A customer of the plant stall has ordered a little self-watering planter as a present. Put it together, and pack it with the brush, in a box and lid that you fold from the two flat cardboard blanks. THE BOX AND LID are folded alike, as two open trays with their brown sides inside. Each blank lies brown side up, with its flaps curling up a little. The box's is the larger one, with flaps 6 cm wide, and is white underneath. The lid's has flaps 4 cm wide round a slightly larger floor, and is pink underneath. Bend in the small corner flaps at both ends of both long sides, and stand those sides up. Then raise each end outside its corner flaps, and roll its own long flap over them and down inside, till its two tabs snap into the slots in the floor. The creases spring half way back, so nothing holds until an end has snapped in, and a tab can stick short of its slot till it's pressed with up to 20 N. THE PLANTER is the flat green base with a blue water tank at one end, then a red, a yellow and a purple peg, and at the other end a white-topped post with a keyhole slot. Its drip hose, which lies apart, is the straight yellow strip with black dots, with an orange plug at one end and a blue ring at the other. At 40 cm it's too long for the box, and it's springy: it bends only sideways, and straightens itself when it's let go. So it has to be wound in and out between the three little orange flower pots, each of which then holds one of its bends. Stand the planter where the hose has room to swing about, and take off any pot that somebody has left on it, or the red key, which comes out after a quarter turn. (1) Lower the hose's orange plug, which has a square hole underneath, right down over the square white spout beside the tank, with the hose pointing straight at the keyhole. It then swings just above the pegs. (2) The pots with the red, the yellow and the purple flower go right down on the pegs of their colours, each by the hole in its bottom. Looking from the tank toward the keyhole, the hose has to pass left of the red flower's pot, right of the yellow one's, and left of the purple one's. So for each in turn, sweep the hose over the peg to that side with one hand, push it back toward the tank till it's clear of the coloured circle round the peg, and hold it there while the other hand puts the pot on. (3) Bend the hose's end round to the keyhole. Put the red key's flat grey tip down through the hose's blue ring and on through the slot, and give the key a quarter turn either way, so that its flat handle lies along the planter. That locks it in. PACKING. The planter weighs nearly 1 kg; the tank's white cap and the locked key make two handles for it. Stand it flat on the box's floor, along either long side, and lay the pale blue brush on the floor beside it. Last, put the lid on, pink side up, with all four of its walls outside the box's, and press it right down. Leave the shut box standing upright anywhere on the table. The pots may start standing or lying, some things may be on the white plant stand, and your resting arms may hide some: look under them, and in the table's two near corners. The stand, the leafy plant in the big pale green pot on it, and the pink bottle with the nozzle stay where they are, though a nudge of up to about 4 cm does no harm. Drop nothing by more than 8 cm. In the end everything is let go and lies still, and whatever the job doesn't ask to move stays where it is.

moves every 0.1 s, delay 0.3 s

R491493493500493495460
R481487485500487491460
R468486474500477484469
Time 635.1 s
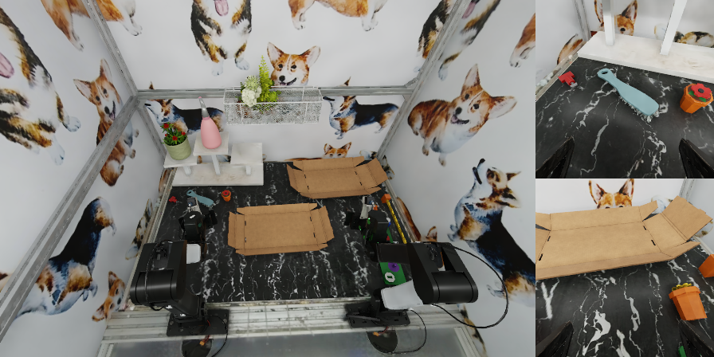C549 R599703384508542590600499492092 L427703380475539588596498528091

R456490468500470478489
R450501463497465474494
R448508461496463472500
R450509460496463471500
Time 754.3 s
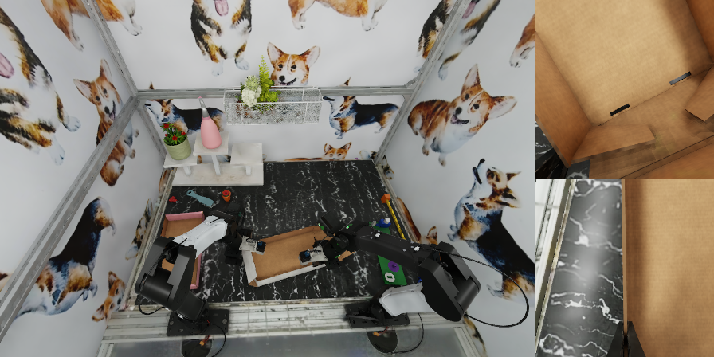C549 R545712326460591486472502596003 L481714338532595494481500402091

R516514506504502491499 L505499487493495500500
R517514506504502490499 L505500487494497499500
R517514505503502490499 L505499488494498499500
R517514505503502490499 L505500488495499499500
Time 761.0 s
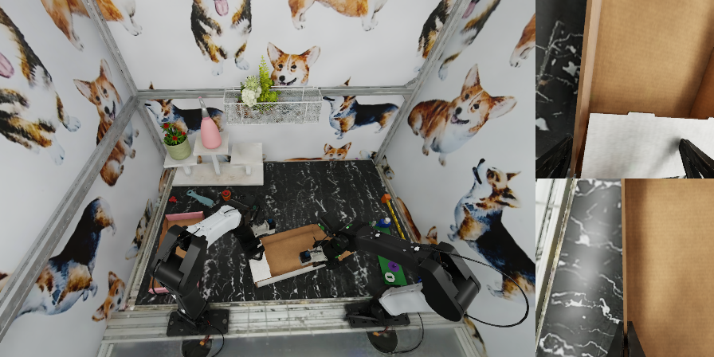C549 R545712326460591486471502596003 L489710341529595487548474416091

R516514506504503490499 L483500510501472506500
R517514507504503490499 L483500509501472506500
R517514507503504490499 L483500508501471506500
R517514507503504490499 L484500507501471506500
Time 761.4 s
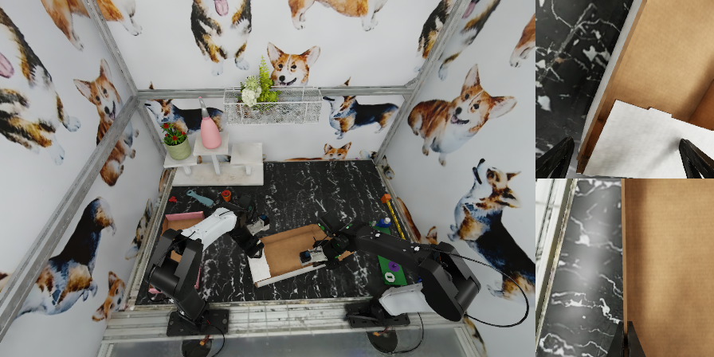C549 R545712326460591486471502596003 L486710341530595491566472430091

R517514506503503490499 L484499507501471506500
R516514506503503490499 L485499506501471506500
R516514506503503490499 L486500504501471506500
R516514506503503490499 L487500501502471505500
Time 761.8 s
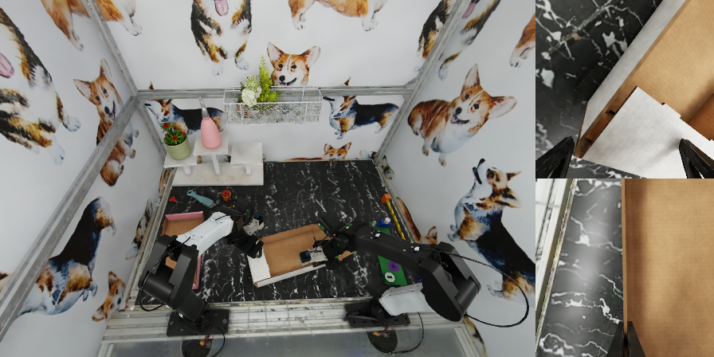C549 R545712326460591486471502596003 L485710339531595495581471449091

R516514506503503490499 L489500499503471505500
R516514506504503490499 L490500498504471505500
R516514507504503491499 L491500498504471505500
R517514507503504490499 L491501498504470504500
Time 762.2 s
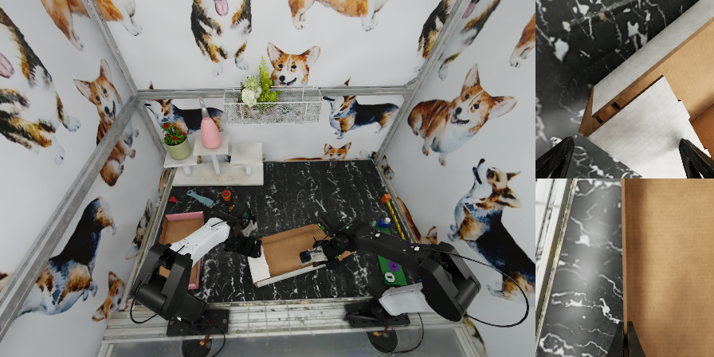C549 R545712326460591486471502596003 L483710337530595500591471471091

R517514506503504490499 L491500498504470504500
R516514506503503490499 L491500499505470504500
R517514506503503490499 L490500499505469505500
R517514506503503490499 L490500504504476505500
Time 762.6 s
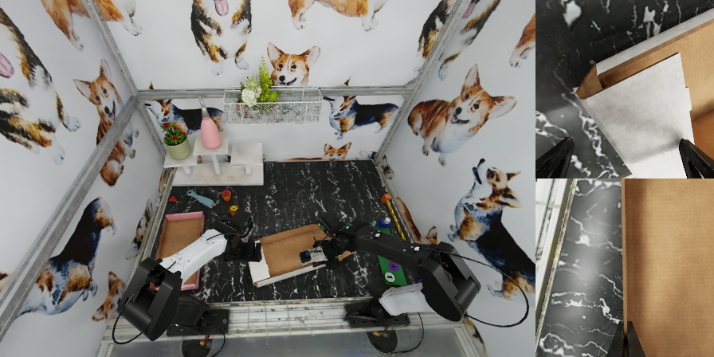C549 R545712326460591486471502596003 L484710332530595506595471493091

R516514506503503490499 L489500508504482505500
R516514506503503490499 L488501511504488505500
R516514506504503491499 L488501512504491505500
R516514507504503490499 L488500512505493505500
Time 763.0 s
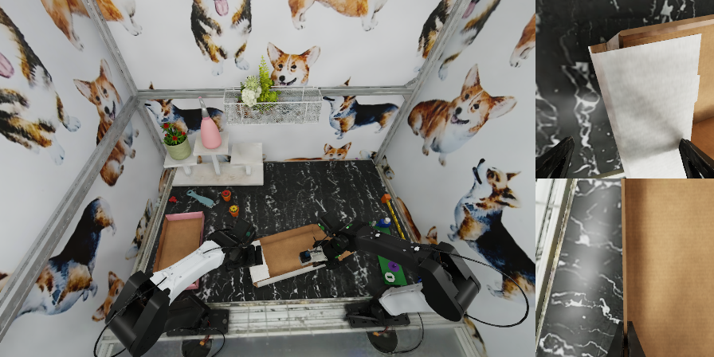C549 R545712326460591486471502596003 L485710328528595512595471512091

R517514506503503490499 L488500511505495505500
R517514506503503490499 L488500511505495505500
R517514506503503490499 L488500511505495506500
R516514506503503490499 L488500511505495506500
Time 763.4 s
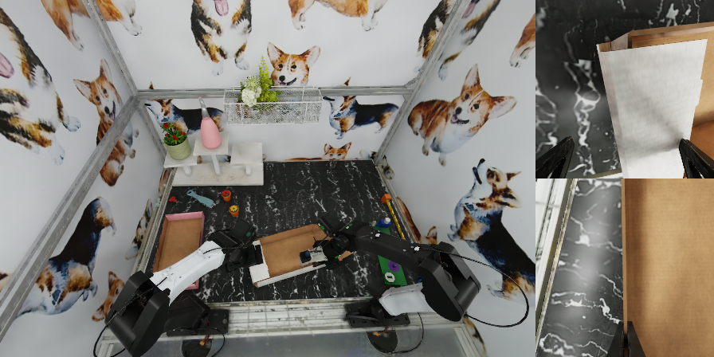C549 R545712326460591486471502596003 L485710328528595513594471517091

R516514506503503490499 L488500511505495506500
R516514506504503490499 L488500511505495506500
R516514506504503490499 L488500511505495506500
R517514507503503490499 L488500511505495506500
R517514507503504490499 L488500511505496506500
R517514506503503490499 L488500511505496506500
R516514506503503490499 L488500511505496506500
R516514506503503490499 L488500511505495506500
R516514506504503490499 L488500511505495506500
R516514507504503490499 L489500510504496505500
R517514507503503490499 L490500509504496505500
R517514507503504490499 L490500509504497504500
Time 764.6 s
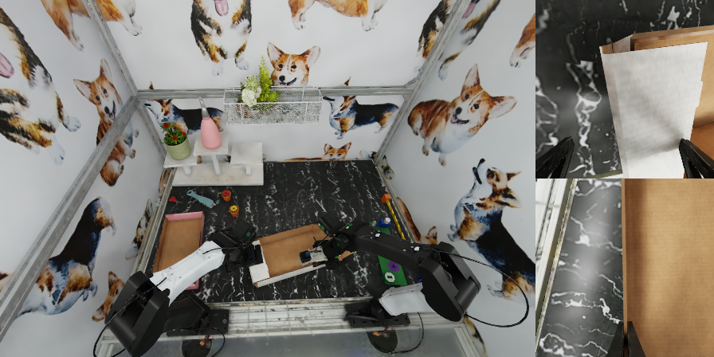C549 R545712326460591486471502596003 L484710328527595513594471517091

R517514506503503490499 L490500509504496504500
R516514506503503490499 L491500509504496504500
R516514506503503490499 L490500509504496504500
R516514506504503490499 L490500509504496504500
R516514506504503490499 L498500508505495499460
R517514507503503490499 L505499506507493494460
R517514507503504490499 L511499504508492490467
R517514506503504490499 L514500504508491488487
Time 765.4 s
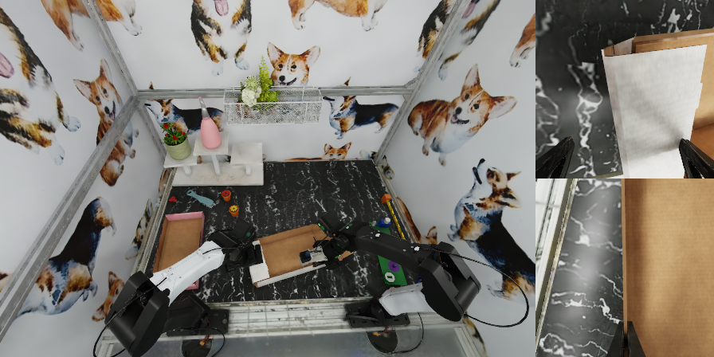C549 R545712326460591486471502596003 L484710329527595514594471517082

R516514506503503490499 L514502503506492493493
R517514506503503490499 L514504503504492498500
R517514506503503490499 L512505504503492506500
R516514506503503490499 L511507504501493511500
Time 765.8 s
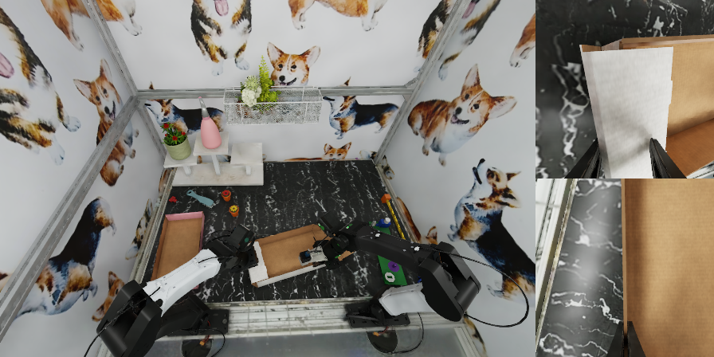C549 R545712326460591486471502596003 L487711328534591523590461521040

R516514506504503491499 L508506506501493515500
R516514506503503490499 L506503508501494517500
R516514506503503490499 L504503509502495518500
R516514506503503490499 L503502509502495518500
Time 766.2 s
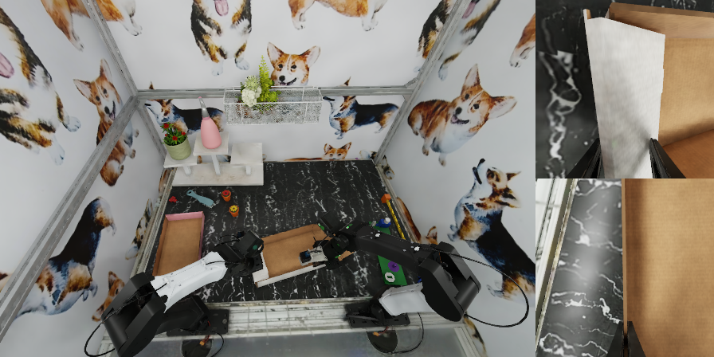C549 R545712326460591486471502596003 L490714327526593524592468524040

R516514506503503490499 L503502509502496518500
R516514506503504490499 L503502510503496519500
R516514506503504490499 L502500510503497513500
R517514507503504490499 L502498510504497506500
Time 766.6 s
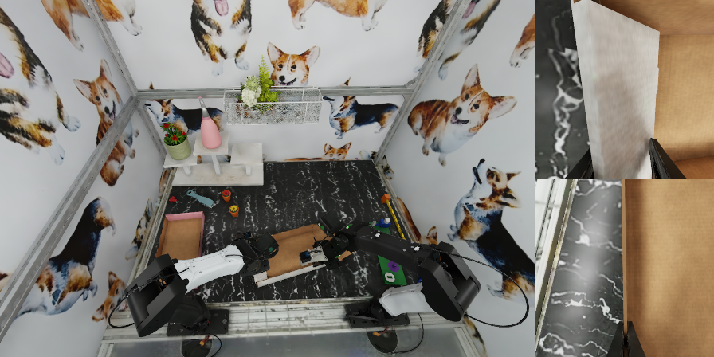C549 R545712326460591486471502596003 L491716326506597522596488526040

R517514507503504490499 L503496510504498501500
R517514506503504490499 L504496510504498500500
R516514506503503490499 L504496510504498500500
R516514506503503490499 L505496510504499500500
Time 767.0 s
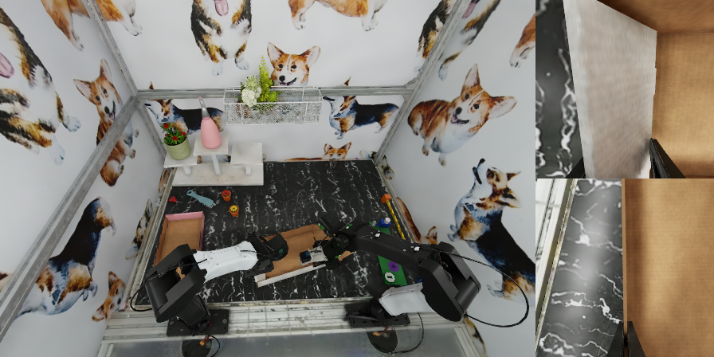C549 R545712326460591486471502596003 L491717326493598520596502527040

R516514506503503490499 L505496511504499500500
R516514506503504490499 L505496510504499500500
R516514507503504490499 L505496511505499500500
R516514507503504491499 L505496511504499500500
R517514506503504490499 L505496511504499500500
R516514506503503490499 L505496510504499500500
R516514505503503490499 L505496510504499500500
R517514506503503490499 L505496511505499500500
R517514506503504490499 L505496511504499500500
R517514506503504490499 L505496511504499500500
R516514506503503490499 L505496510504499500500
R516514506503503490499 L505496510504499500500
R516514506503503490499 L505496511504499500500
R516514506503504490499 L505496511504499500500
R516514507503504491499 L505496511504499500500
R517514507503504491499 L505496510504499500500
R517514506503504490499 L505496510504499500500
R516514505503503490499 L504496510504499500500
R516514505503503490499 L504496509504499500500
R516514506503503490499 L504496509504499499500
R514511505503503492540 L501497509504499499460
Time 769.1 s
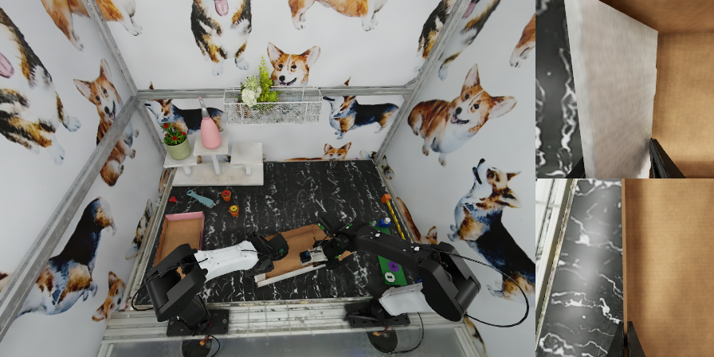C549 R545712326460591486471502596003 L491717326492598520596502528040

R511507504502503494540 L498498508504499500460
R505500501501501498528 L495499506504499500483
R497490501501500503500 L490500503503500501493
R494486500501500505500 L488500502503500501493
